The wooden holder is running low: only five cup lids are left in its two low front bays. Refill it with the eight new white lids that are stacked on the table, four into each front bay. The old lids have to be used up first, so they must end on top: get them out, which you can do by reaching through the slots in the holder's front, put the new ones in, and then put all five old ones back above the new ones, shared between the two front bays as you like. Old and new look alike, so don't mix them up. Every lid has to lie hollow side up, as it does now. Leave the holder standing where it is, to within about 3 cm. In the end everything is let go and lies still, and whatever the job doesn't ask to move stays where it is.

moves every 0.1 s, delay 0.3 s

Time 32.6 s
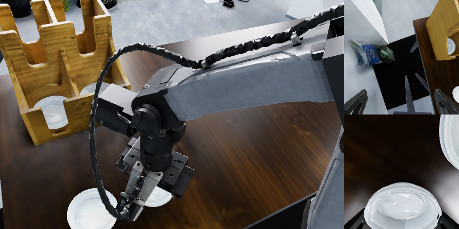C548 R503634319501600500410501544093 L393562320488587547598502521093

R499499501500500500495
R499499501500500500495
R499493501500500500507
R499488501
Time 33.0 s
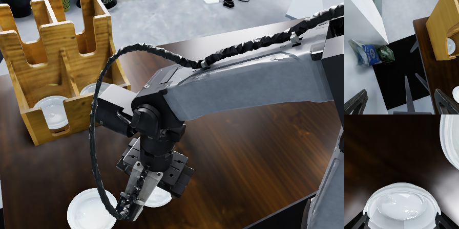C548 R503634319501600500410501544089 L393562320488587547598502521093

R500474501
R501463500
R500457499501499500500
R499456497501498500500
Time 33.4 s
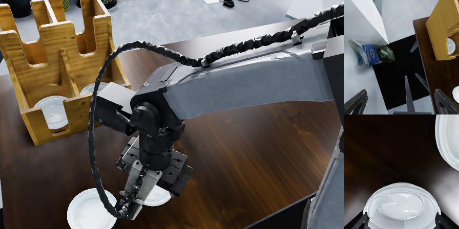C548 R502633319501600500410501544089 L393562320488587547598502521093

R489467492503494499500
R479479487504490497500
R470489485506488496500
R469498487507488494500
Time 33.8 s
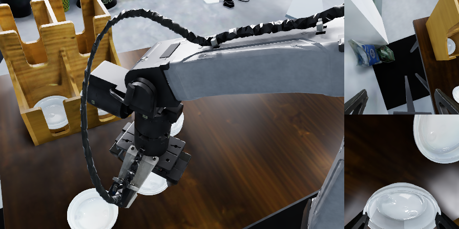C548 R499623320499600501410499543089 L393562320488587547598502521093

R473500491507490494500
R481498496507492495500
R485497498506494496500
R489498498506494497500
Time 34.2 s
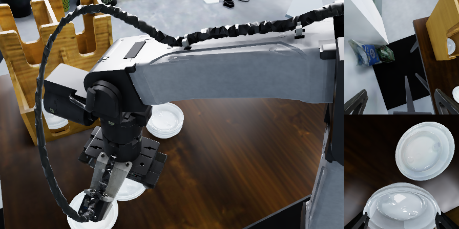C548 R488620314500600505405499531089 L393562320488587547598502521093

R490499497505495497500
R492499497505495497500
R493499499504496497500
R495498500504496497500
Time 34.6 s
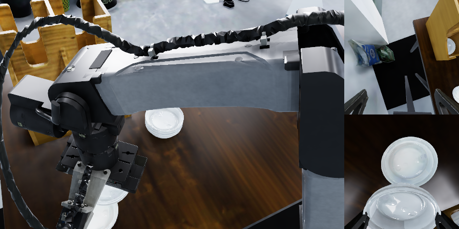C548 R481620312501600509403499525089 L393562320488587547598502521093

R498500499503497497500
R499502498503497498500
R500503497503497498500
R500503498503498498500
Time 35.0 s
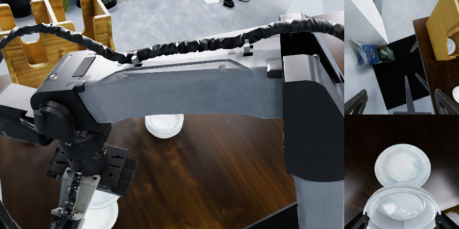C548 R478620311502599511402499522089 L393562320488587547598502521093

R500503499503498498500
R501502501503499499500
R501500502
R501500502
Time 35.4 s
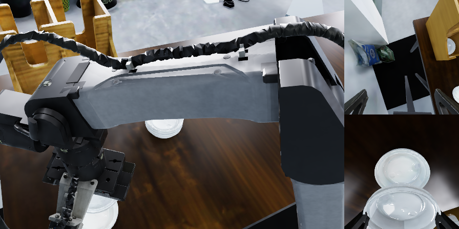C548 R477621309503599512402500520089 L393562320488587547598502521093

R501500502
R501500502
R502500502
R502500502
R502500502
R502500502
R502500502
R502500501
hold
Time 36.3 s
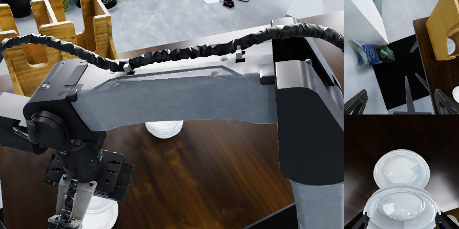C548 R477622309503599512402500520089 L393562320488587547598502521093

hold
hold
hold
hold
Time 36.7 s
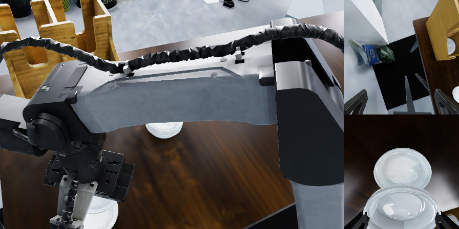C548 R477622310503599514402501519089 L393562320488587547598502521093

R499502495501500500500
R498505491503500499500
R497509486505500499500
R496513484506501499500
R497518490505502499500
R498520496503503499500
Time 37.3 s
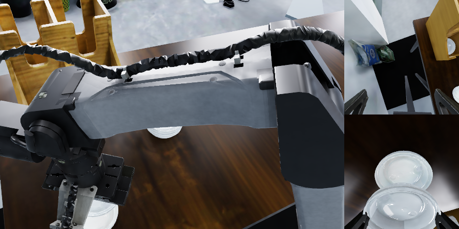C548 R477622308504599516402501518089 L393562320488587547598502521093

R498518500502503499500
R498514500
R497510496
R498508494
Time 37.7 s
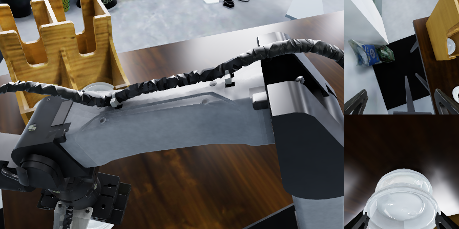C548 R476626303504598519402501517089 L393562320488587547598502521093

R498507492
R499507492499501499500
R500508496494501500500
R500509500489502501500
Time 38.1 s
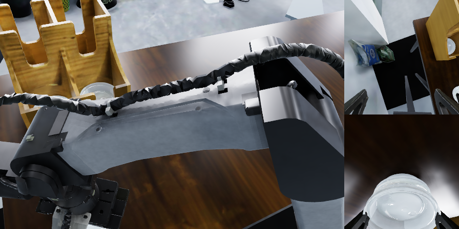C548 R476628302503598520402500518089 L393562320488587547598502521093

R501510502487501501500
R500508503486501502500
R499505501489500501500
R499503498492499501500
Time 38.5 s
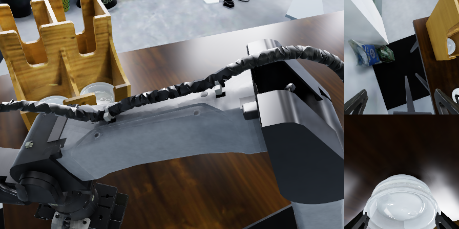C548 R475629300503599517402500518089 L393562320488587547598502521093

R499503498495499501514
R499503498495500501505
R499503498495500501500
R499501499496500500500
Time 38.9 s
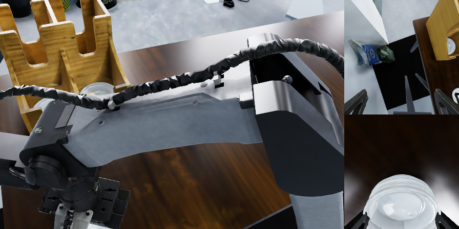C548 R476630301503599511402501519090 L393562320488587547598502521093

R499501500497500500500
hold
hold
hold
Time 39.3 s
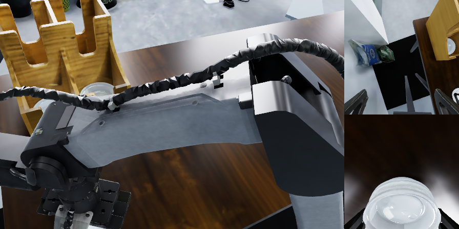C548 R476630301502600509402500519093 L393562320488587547598502521093

hold
hold
hold
hold
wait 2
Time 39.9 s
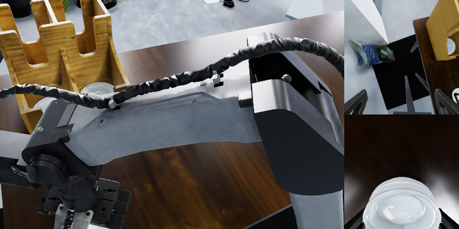C548 R476631301502600507402501519093 L393562320488587547598502521093

hold
hold
hold
hold
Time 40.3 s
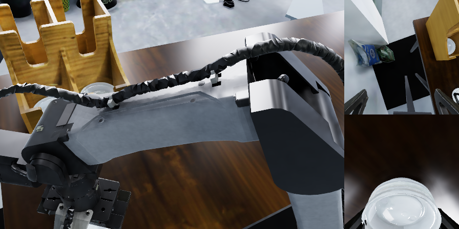C548 R475631301502600506402501518093 L393562320488587547598502521093

hold
R502499506
R503498511
R504497520
R505495525
R504489522
R503483518
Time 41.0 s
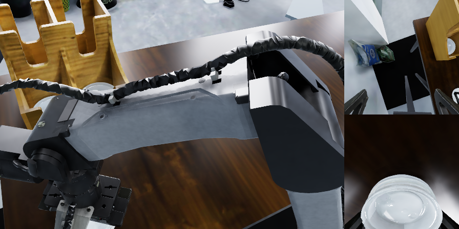C548 R476631303502600506402501519093 L393562320488587547598502521093

R502468510501498503500
R502456506501498504500
R503444503503499511500
R502435502505499518500
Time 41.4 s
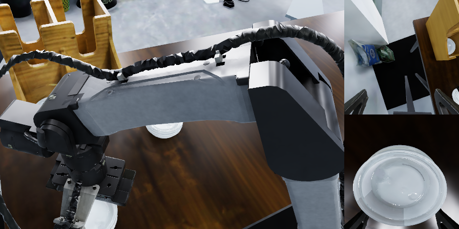C548 R477628310503600506402501520093 L393562320488587547598502521093

R503440504507501522500
R503454506508502521500
R500475514510507520460
R497487522512510521460
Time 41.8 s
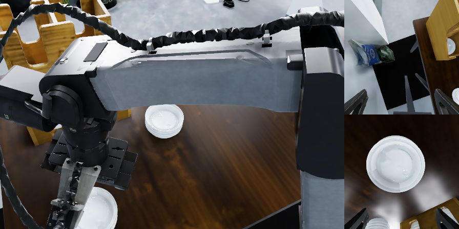C548 R476614311492599509402490519093 L393562320488587547598502521093

R496494528514514522460
R493492533515517524477
R489490534516519526486
R487489535517519527500
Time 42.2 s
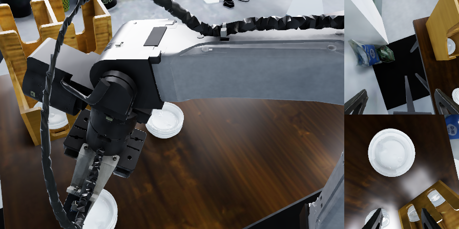C548 R480607314477596516406474521049 L393562320488587547598502521093

R487488535517520528500
R488486536518520529500
R488483537518520529500
R488482537518521530500
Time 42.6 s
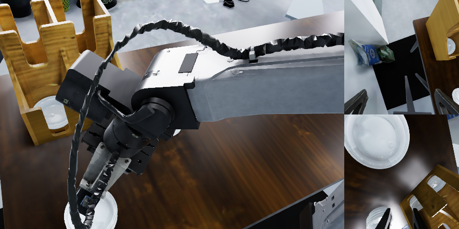C548 R481611321466589530415458530031 L393562320488587547598502521093

R488479537518521531500
R490478537518521531500
R491476537518521532500
R492476538518521532500
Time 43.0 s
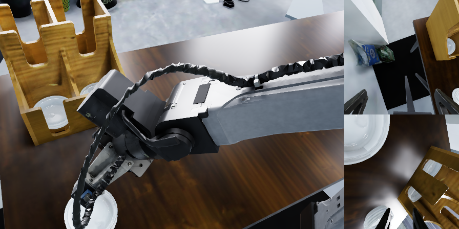C548 R481614328459579545426442535031 L393562320488587547598502521093

R493478537518521531500
R495481536518521530500
R496482534517520529500
R497481533516519529500
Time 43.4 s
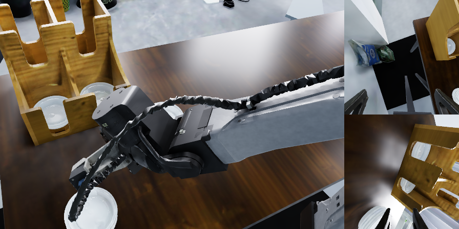C548 R481615337453561564447423535031 L393562320488587547598502521093

R497482531514516527500
R497483527512513524500
R498482521510510520500
R498483516508508517500
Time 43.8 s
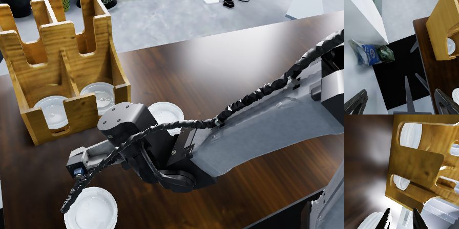C548 R480618345456545577465412532031 L393562320488587547598502521093

R499485512506506514500
R499488511505505512500
R500487509504505511500
R499487509504504510500
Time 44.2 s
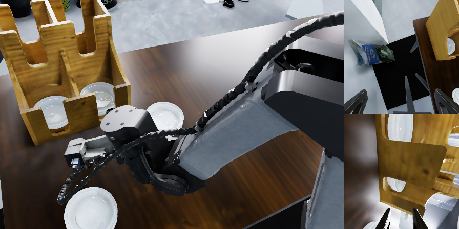C548 R478620351457537582475407528031 L393562320488587547598502521093

R497487509504504510500
R497487509504503510500
R496486508504503510500
R496484507504503510500
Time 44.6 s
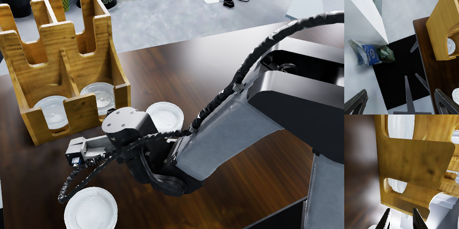C548 R479622352457536583477407528031 L393562320488587547598502521093

R495482505504502510500
R496482505504502510500
R497482505504502510500
R497482504504502510500
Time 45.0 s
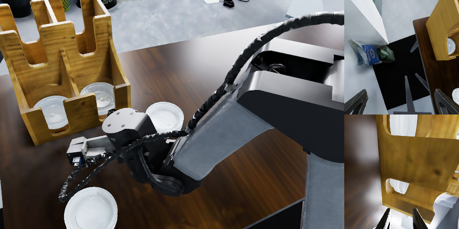C548 R479623353458536584477407528031 L393562320488587547598502521093

R497483504504502509500
R497484504504502509500
R497484503504502509500
R497484503504502509500
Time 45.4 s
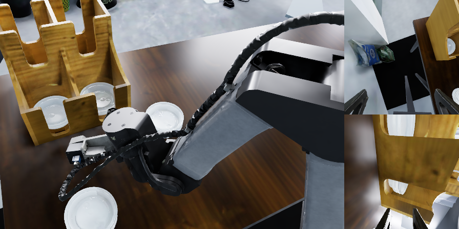C548 R478623354458535584478406528031 L393562320488587547598502521093

R497483503504502509500
R497483503504502508500
R498484503503502508500
R498484503503502508500
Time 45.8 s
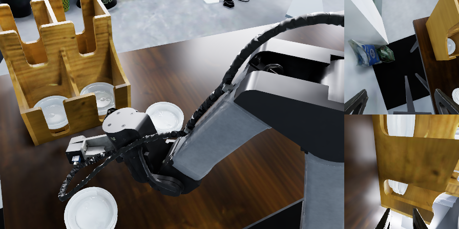C548 R478623354458535584479406528031 L393562320488587547598502521093

R498484503503502508500
R498484503503502508500
R498484503503502508500
R498484503503502508500
R498486503503502507500
R499489502502502505500
R500491502502502504500
R501492502502502504500
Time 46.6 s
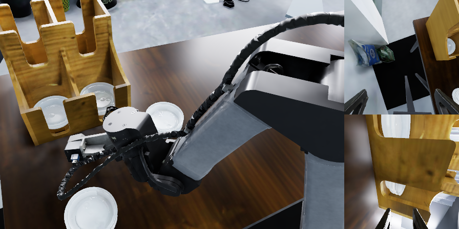C548 R478621354457532584481405527031 L393562320488587547598502521093

R501492502501502504500
R501493501501502503500
R501494501501502503500
R501494501501502503500
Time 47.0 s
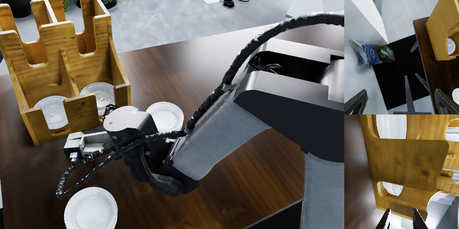C548 R477620354456531585483405526031 L393562320488587547598502521093

R501494501501502503500
R499498505501501503500
R497501509501501504500
R494507515500501504500
R490514519500499504500
R488513518500498503500
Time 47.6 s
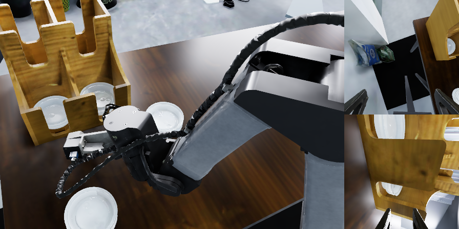C548 R477620354456530585484405526031 L393562320488587547598502521093

R487510516500498503500
R488508510500497503500
R490508506501497502500
R494509502
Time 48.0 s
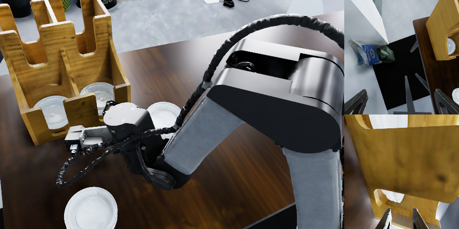C548 R476624360458529586486404526031 L393562320488587547598502521093

R496510501
R496508501
R496508501
R497508501
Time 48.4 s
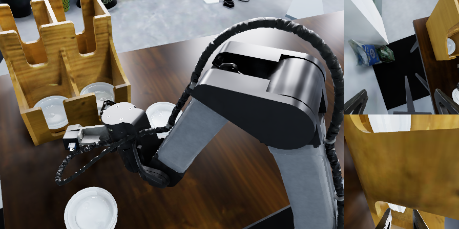C548 R474627363457529586488404526031 L393562320488587547598502521093

R497508501
R497508501
R497507501
R498507500
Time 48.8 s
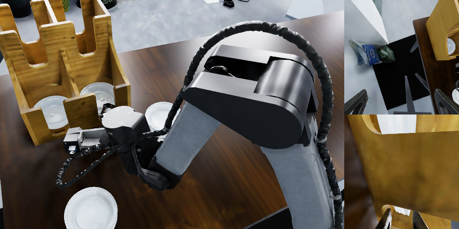C548 R474630363457529585488404526031 L393562320488587547598502521093

R499507500
R500507499
R500507499
R500507499
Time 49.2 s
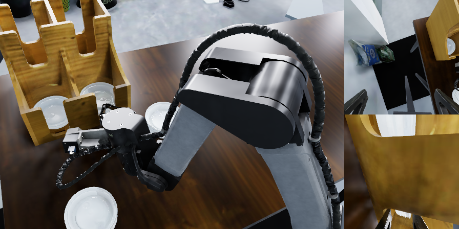C548 R473630364456527586490404525031 L393562320488587547598502521093

R500507499
R500507499
R500506499
R500506499
R500506499
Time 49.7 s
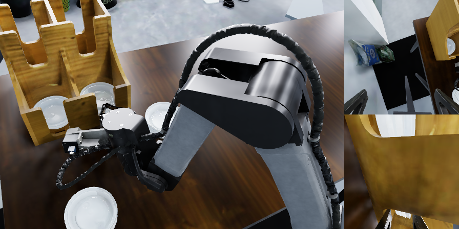C548 R473630364456527586490404525031 L393562320488587547598502521093

R501507499
R501507499
R501506499
R501506499
R501506499
R501506499
R501506499
R501506499
R501506499
R501506499
R501506499
R501505499
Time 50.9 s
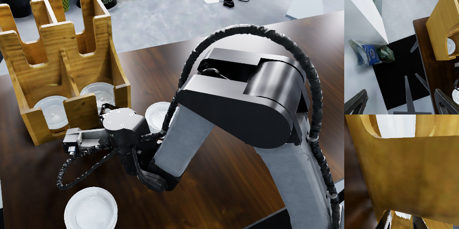C548 R473630364455526585490404524031 L393562320488587547598502521093

R501506499
R501505499
R501505499
R501506500
R500506501
R499506503
R498506505
R498507505
R499507504
R500506502498500498500
R500504502498500498500
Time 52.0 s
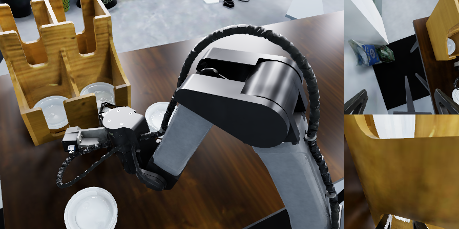C548 R472630365455526586490403524030 L393562320488587547598502521093

R500502503498500498495
R499501503498500498495
R500500503498500498494
R500500502499500499494
R500499501499501499494
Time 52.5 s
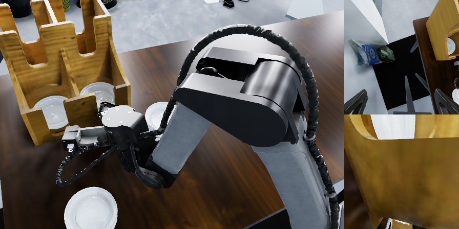C548 R472630366455526585490404524027 L393562320488587547598502521093

R500498501499501500494
R501498501499501500494
R501497501500501500494
R501497501500501500494
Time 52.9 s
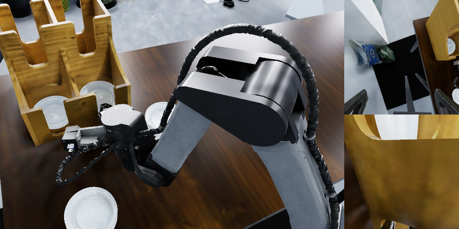C548 R472631366455528585488404525020 L393562320488587547598502521093

R501497501500501500495
R501497501500501500495
R501493499500501500507
R502489498
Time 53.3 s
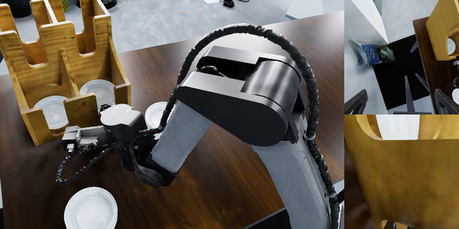C548 R471631366455528585488404525016 L393562320488587547598502521093

R503478497
R503468496
R502451497
R500436498501500504500
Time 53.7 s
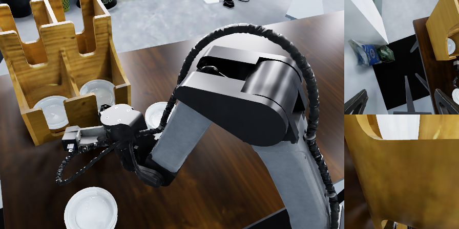C548 R472631366455528585488404525016 L393562320488587547598502521093

R499428498502500504500
R499427498502501504500
R499432498501501503500
R500437497501501503500
